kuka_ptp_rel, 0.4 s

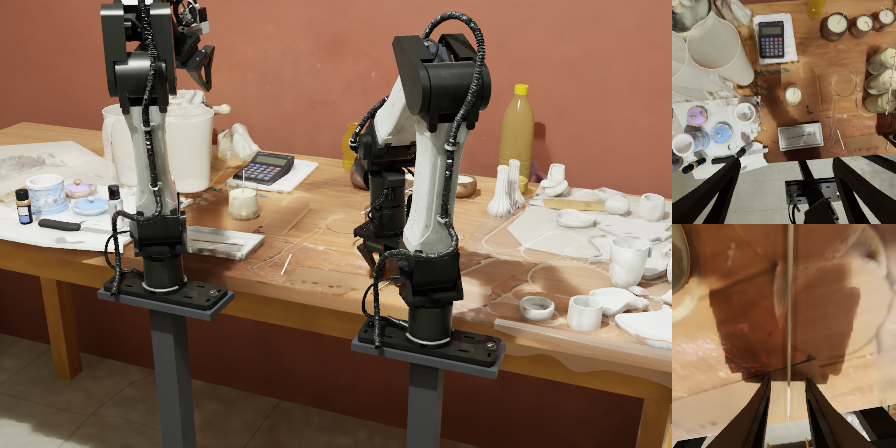R joints 36 82 37 -42 4 54, 181 -105 14, 9 -2 -100, -31 -95 0, 35. L joints 31 74 92 -84 17 32, 244 309 300, 48 -5 -87, -8 -100 1, 94. Camera -957 -442 602, 86 33 -38, 36 -93 0

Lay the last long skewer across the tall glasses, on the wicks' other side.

R: PTP_REL {A1 0.12, A2 -0.16, A3 -0.11, A4 -0.11, A5 0.17, A6 0.11}
R: GRIP(0.0)
